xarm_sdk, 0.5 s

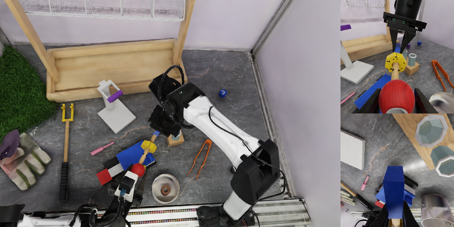R 284 -64 135, -2 26 -96, -47 -85 -22, 17. L 145 6 144, 89 -44 -14, -45 -89 -1, 43. Camera 5 -6 865, 42 -13 -90, -6 -99 11
right.set_servo_cartesian([283.6, -64.2, 134.9, -166.9, 8.0, -26.9])
right.set_gripper_position(164)
left.set_servo_cartesian([144.6, 6.3, 144.5, -173.9, -82.1, -32.6])
left.set_gripper_position(405)

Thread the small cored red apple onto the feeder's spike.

right.set_servo_cartesian([285.6, -64.1, 135.0, -166.9, 7.7, -27.0])
right.set_gripper_position(0)
left.set_servo_cartesian([132.2, 16.8, 146.2, -179.9, -82.3, -26.6])
left.set_gripper_position(350)
